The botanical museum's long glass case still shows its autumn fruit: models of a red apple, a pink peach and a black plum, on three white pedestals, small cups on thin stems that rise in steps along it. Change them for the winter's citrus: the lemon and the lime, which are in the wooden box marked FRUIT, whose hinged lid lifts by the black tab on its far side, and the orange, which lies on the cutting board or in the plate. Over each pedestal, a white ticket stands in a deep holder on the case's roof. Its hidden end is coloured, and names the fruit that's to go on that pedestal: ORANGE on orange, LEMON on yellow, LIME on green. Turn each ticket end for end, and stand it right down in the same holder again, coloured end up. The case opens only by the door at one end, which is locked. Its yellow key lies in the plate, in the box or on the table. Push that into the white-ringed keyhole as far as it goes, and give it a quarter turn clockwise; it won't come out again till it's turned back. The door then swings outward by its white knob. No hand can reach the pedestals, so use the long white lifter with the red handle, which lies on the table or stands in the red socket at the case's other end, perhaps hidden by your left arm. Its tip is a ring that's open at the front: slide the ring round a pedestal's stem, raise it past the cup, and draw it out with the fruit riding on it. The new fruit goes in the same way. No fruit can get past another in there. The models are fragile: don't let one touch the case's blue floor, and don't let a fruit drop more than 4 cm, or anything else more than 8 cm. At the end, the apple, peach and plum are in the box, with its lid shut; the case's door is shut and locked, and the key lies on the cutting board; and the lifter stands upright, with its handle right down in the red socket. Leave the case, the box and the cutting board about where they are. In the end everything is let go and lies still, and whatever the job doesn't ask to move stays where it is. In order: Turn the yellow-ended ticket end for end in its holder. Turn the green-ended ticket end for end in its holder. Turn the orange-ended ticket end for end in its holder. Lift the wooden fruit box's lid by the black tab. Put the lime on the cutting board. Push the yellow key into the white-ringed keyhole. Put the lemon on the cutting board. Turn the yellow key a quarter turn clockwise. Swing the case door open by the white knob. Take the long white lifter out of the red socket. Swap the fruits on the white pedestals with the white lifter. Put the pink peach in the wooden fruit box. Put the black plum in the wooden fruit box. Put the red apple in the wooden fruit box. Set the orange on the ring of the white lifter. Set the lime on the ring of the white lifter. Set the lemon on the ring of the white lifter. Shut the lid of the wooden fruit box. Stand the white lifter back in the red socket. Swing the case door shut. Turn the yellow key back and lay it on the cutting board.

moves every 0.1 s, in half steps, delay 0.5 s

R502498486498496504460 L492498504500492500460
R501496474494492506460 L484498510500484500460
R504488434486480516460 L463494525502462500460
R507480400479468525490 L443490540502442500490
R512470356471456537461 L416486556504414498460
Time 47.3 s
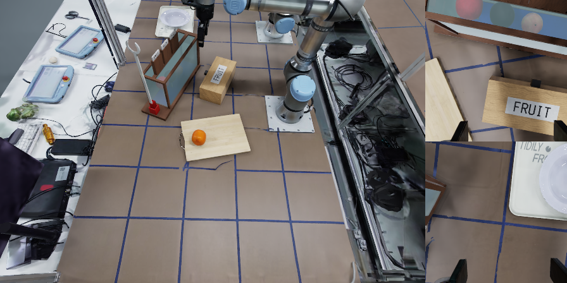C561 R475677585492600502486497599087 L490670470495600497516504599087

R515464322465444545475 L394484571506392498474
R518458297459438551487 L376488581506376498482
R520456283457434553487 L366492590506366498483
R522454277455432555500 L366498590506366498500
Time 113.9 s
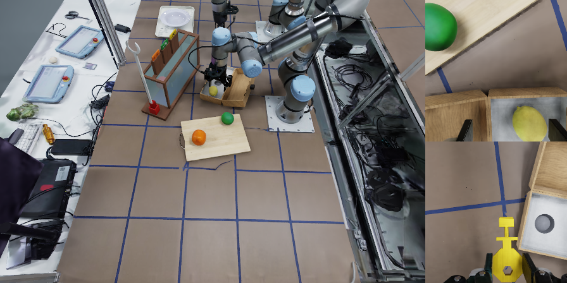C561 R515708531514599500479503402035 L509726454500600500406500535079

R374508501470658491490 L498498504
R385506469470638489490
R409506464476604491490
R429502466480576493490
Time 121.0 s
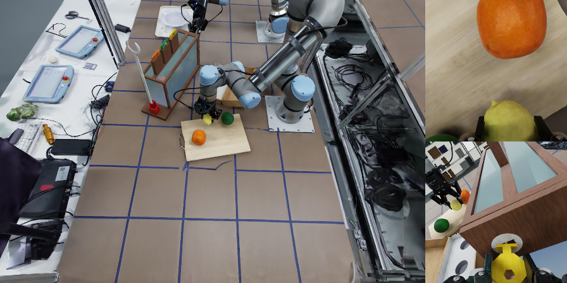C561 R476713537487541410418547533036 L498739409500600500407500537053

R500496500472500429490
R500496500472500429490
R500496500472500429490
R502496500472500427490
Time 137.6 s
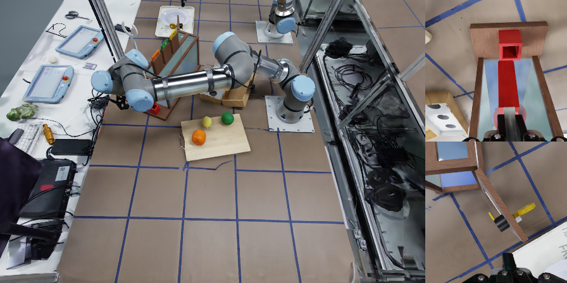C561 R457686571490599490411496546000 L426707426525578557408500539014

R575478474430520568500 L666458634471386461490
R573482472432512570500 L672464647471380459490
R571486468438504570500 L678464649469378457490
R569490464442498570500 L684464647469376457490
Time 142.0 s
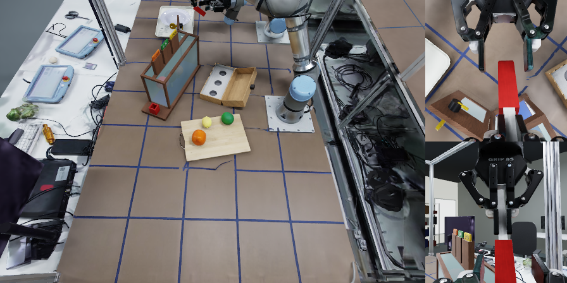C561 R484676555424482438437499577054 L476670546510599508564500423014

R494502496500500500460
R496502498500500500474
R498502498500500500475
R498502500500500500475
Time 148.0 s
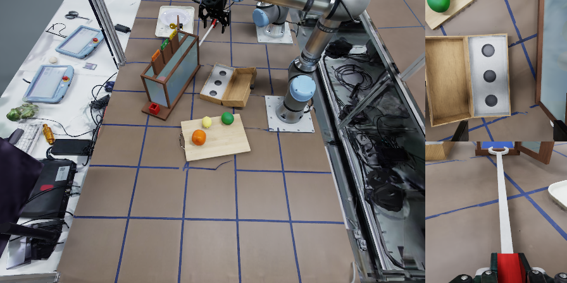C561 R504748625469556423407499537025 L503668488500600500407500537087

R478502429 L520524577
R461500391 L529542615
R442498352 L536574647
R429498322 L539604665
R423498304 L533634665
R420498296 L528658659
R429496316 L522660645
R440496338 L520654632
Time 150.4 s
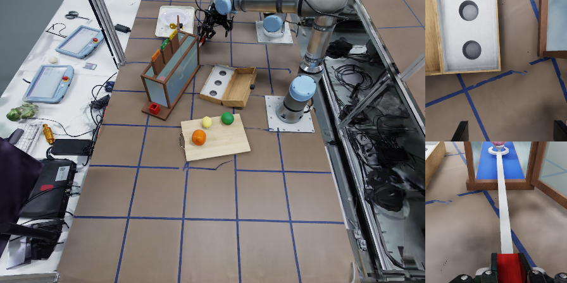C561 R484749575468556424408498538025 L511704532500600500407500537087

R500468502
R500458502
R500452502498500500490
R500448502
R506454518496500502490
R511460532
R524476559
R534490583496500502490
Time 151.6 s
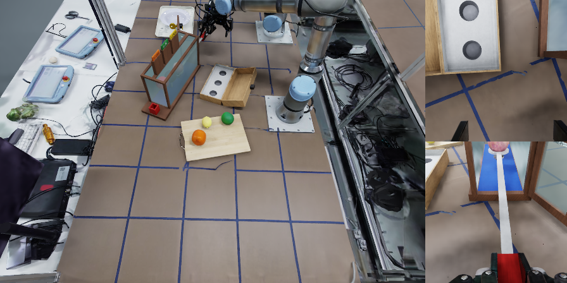C561 R485740577468555423407498538025 L511704532500600499407500537087

R579498686498502500490
R579498690498504500490
R573494668498498500490
R566490644500490500490
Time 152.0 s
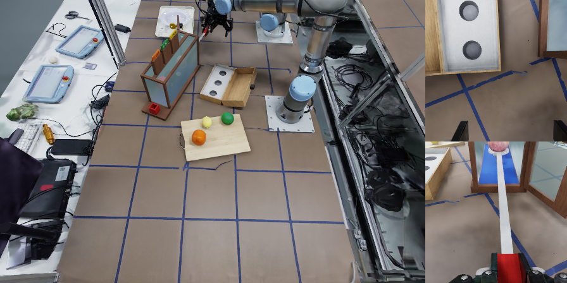C561 R490740590467554423408498538025 L511704532500600499407500537087

R553482597500470500490
R540474555500454500490
R524468501500438500490
R509464462498428500490
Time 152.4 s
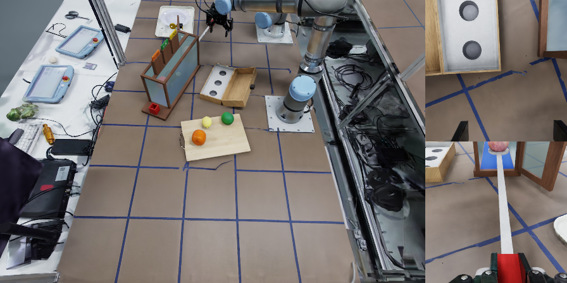C561 R499740612467554423408499539025 L511704532500600499407500537087

R503468448498434500490
R499472450498444500490
R499482464500462500490
R499488478500478500490
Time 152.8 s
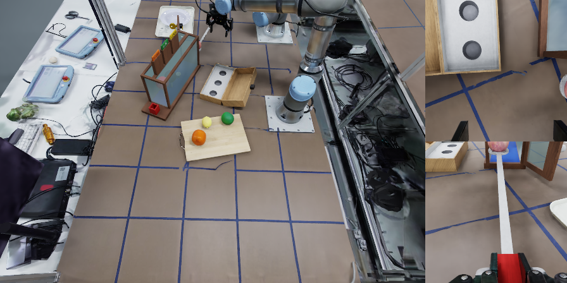C561 R505738625474554420404499530025 L511704532500600500407500537087

R500494488500488500490
R502498494
R502500496
hold
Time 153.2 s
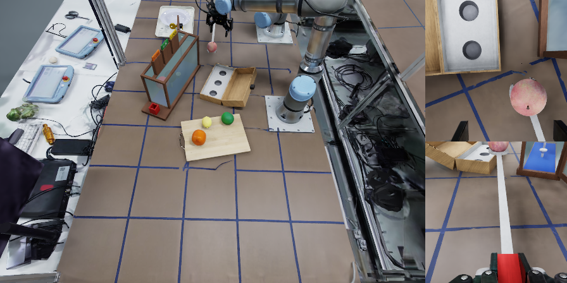C561 R506734621497554416400498503025 L511704532500600500407500537087

hold
hold
hold
hold
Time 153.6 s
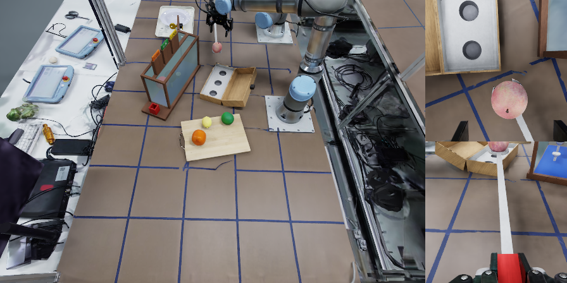C561 R505733619502554416400498496025 L511704532500600500407500537087

hold
L500518502
L500534504
L502580512500502500500
L502624518
L502646516
L502658510
L502634504
L504606500
L504572500500500500460
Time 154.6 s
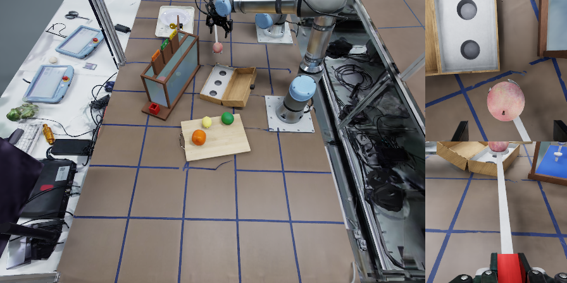C561 R506734618503554416400498495025 L510707532499600500407500537087

L504546500500500500460
L502528500500500500460
L502516500
L502510500500500498460
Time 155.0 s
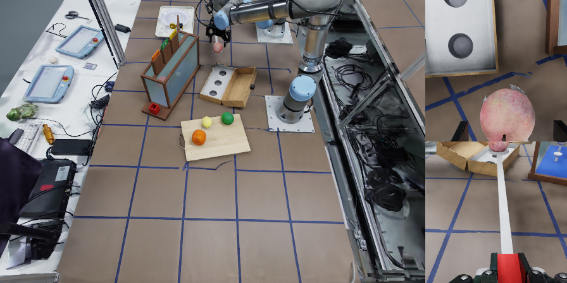C561 R506734618503554416400498495025 L510724534499600500407499538087

L502506500500500498460
L502488502500500498460
L500468506500500498460
L506452490
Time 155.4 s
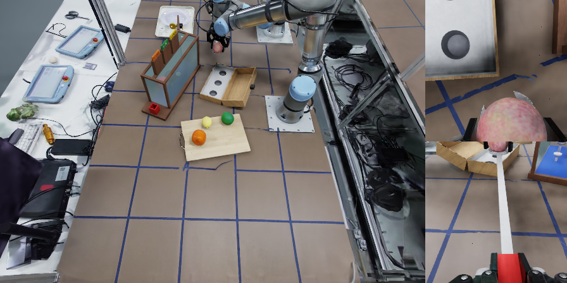C561 R506734618503554416400498496025 L511730534499600500407499538065

L509436476
R498504508500506500490 L526438435500498502490
R496508516500514500490 L539446395500496502490
R497518542500532500490 L550476365500494502460
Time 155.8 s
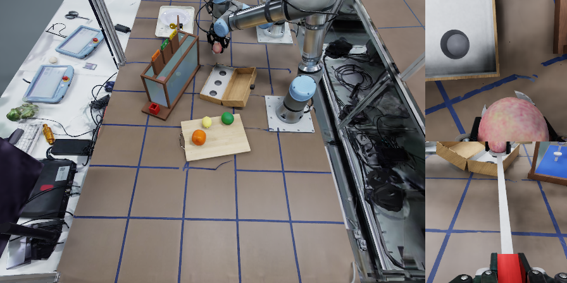C561 R506734618503554416400498496025 L511731534500600500407500538060

R498528562498548502490 L556502346500494500460
R491536554498562502490 L546544363500494500460
R500500500500500500490 L500500500500500500460
R500500500500500500490 L500500500
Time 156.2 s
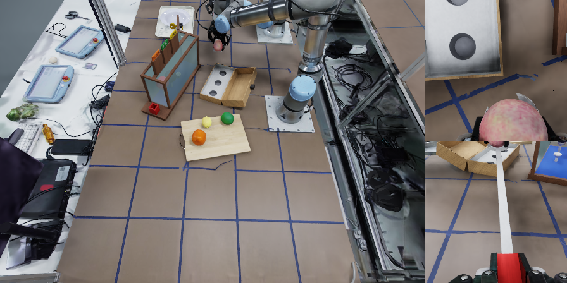C561 R506734618502553415400498496025 L512725531500600500407500538056

R502492490500488500490 L493488522
R502496496500492500490 L496490512
L500494504
L500494502
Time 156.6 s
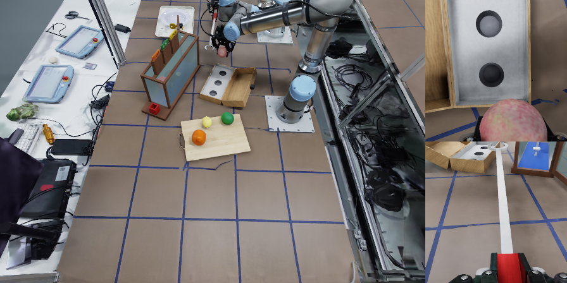C561 R505737624489553416401498512025 L518725515500600500406500535054

L500496500
L500496500
L498496500
hold
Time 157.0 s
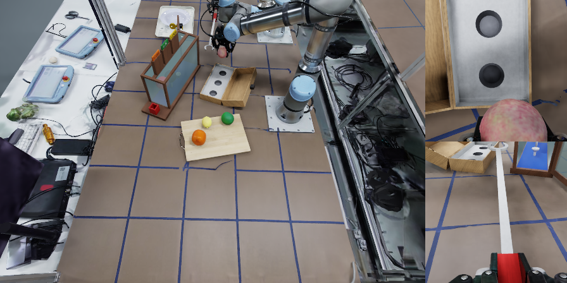C561 R505736623490553416401498510025 L518725516500600500407500536054

R498502510504508500490 L506508488500498500490
R498506518508516500490 L511522476500496500490
R493518520514536500490 L519556455
R489528520516552500490 L522588441500494502490
R484530506514552500490 L519594445
R484530494508546500490 L513590456
R488520490504532500490 L507566470
R492512490502520500490 L506544482
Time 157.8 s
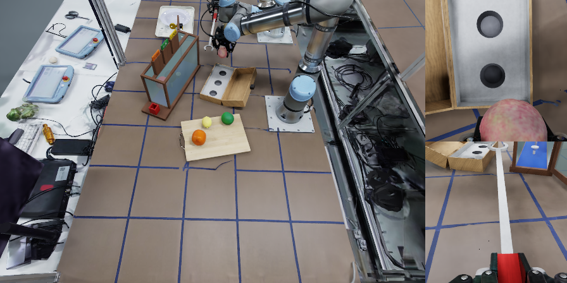C561 R505737624489554417401498512025 L518725516500600500407500536054

R496506494500512500490 L504526488
R498502498500506500490 L502514494
L502510496
L500506496
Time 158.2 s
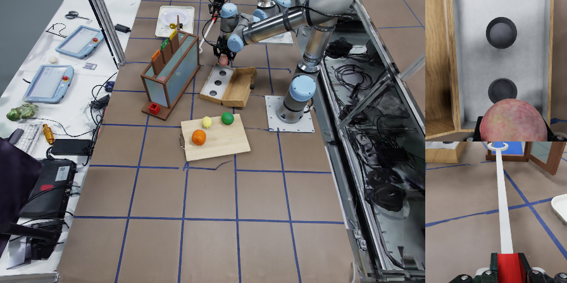C561 R504740625473559424405498531025 L520735510499600500406499534054

L500504498
hold
hold
hold
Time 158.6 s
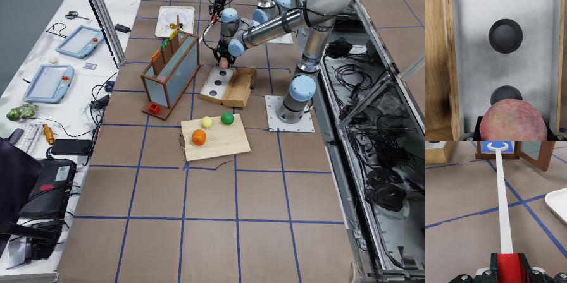C561 R503742624469559426407498537025 L521739508499600500406499534054

hold
hold
R500500484 L500512500
R499498470 L500524500
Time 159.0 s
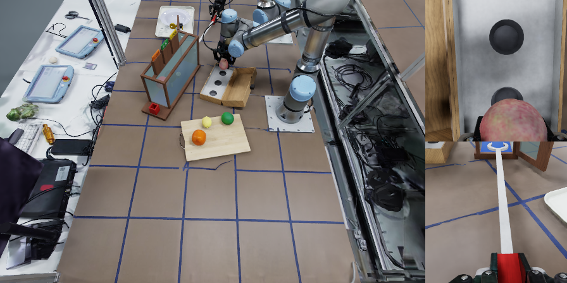C561 R503742624468559426408497538025 L521739508499600500406499533054

R484498432 L500542500
R469498399 L502556500
R450500361 L502554500
R435500334 L502546500
R427500314 L500532500
R425500300 L500520500
R422500294 L500510500500500498529
R422500290 L500504500500500498529
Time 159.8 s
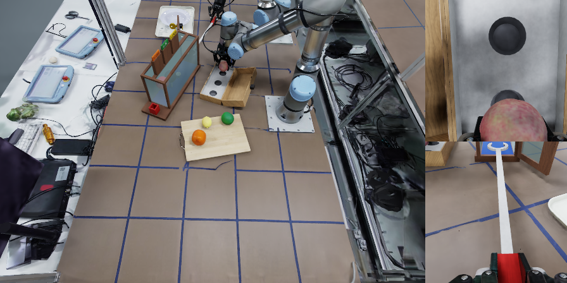C561 R502741620468559426408497538025 L521743508499600500406499533054

R426500296 L500500500500500498529
R427498304 L500498500500500500529
R437498330 L500480500500500500521
R446498355 L500464500500500500506
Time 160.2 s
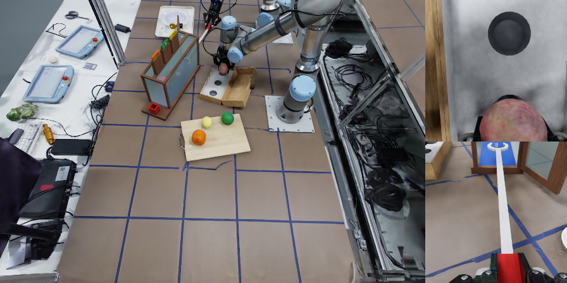C561 R492741597468559426408497538025 L521748508499600500406499533054

R459500387 L504414498
R468500413 L506370494
R478502443 L484330504
R487502464 L462302515
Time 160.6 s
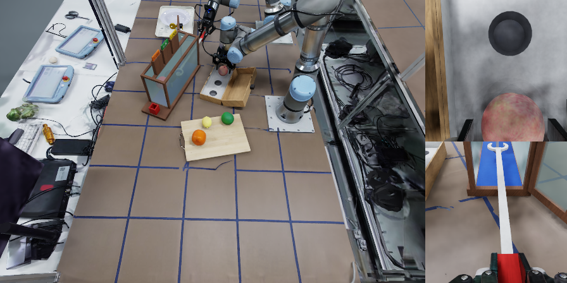C561 R483741573468559426407497538025 L521748508500600500406500533080

R493494480 L447302555
R496484490 L442310592500504502500
R498472492498502500490 L451346623
R498460494 L460378643500508502500
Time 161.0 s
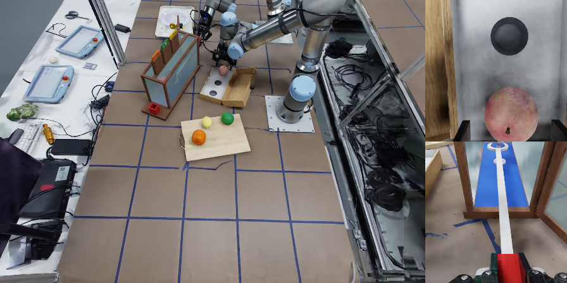C561 R478741559468559426407497538025 L521740507501600500406501533083

R500454500498502502490 L473414627500506500500
R504452508496500502490 L481440605
R515466534 L490462568
R524480559496500502490 L495478542
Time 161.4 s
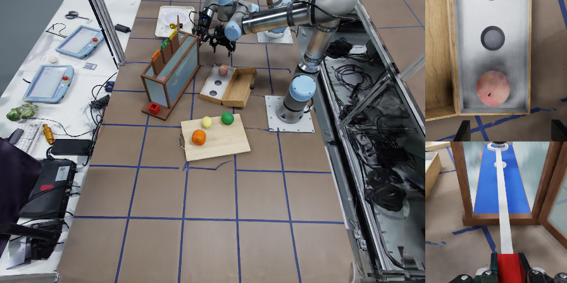C561 R477741556468559426407498538025 L515718513500600500406500534083

R537490591 L499488522
R547498617496500502490 L500494512
R560500646 L500496506
R569500666
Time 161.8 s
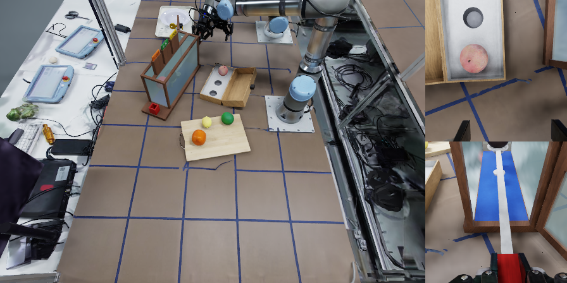C561 R477736556467558425408498539025 L511706528500600500407500536083

R575498680
R579498688
R583498692
R585498694
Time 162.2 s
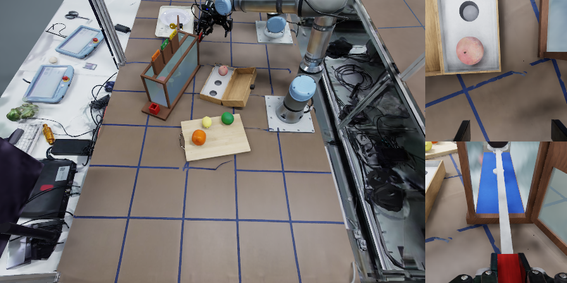C561 R480734566467557425408498538025 L511704532500600500407500537083

R585498694498502500490
R581496696500504500490
R575496674500498500490
R568496652500490500490
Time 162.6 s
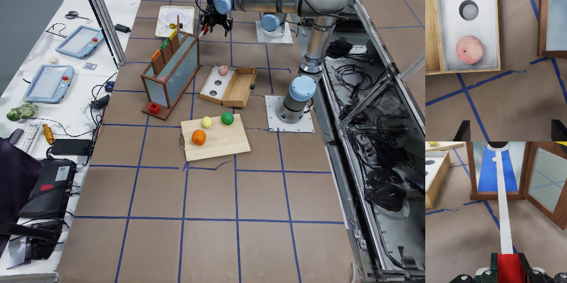C561 R488734587467556424408497538025 L511703532500600500407500537083

R555496605500472500490
R542496565498454500490
R524496509498438500490
R509496466498428500490
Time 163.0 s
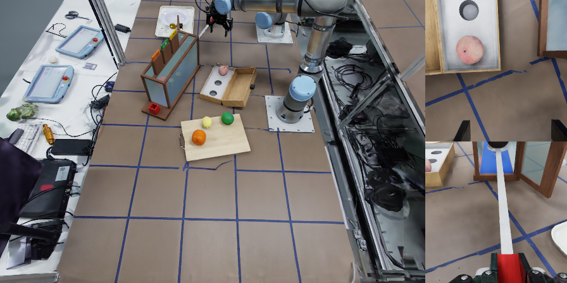C561 R498734611466556425408498539025 L511703532500600500407500537083

R501498450498434500490
R499498448500444500490
R497500462500462500490
R499500476500476500490
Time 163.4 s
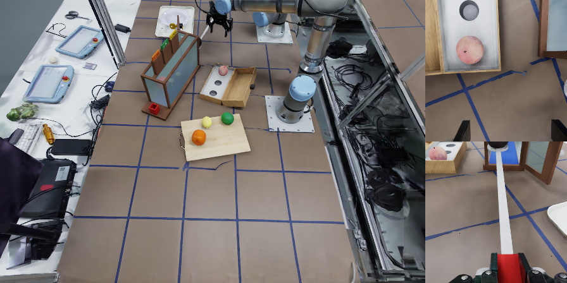C561 R505734625474557422405498530025 L511703532500600500407500537083

R500502486500486500490
R500502494500494500490
hold
hold
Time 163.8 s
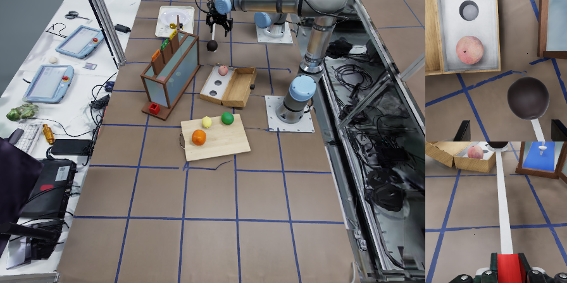C561 R506733621493556417400498506025 L511703532500600500407500537083

hold
hold
hold
hold
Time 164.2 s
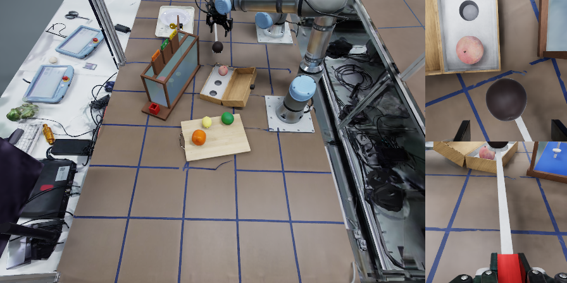C561 R506733618501556417400497496025 L511703532500600500407500537083

L500516500
L500530500
L502566500
L502600498
L502618498500502500500
L502628498
L502608498
L502588498
L502560498500500500460
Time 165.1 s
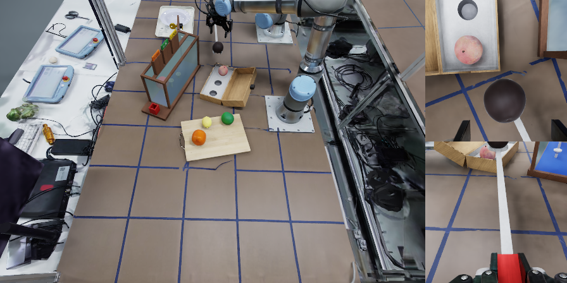C561 R506734618502556417400497496025 L510706532500600500407500537083

L502538498500500500460
L502524498500500500460
L502514498
L502510498498500498460
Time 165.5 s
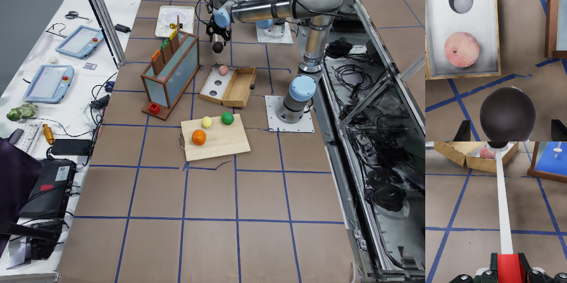C561 R506734618502556417400497496025 L511720532500600500407500537083

L502506498498500498460
L500488502498500498460
L500468506
L500452490
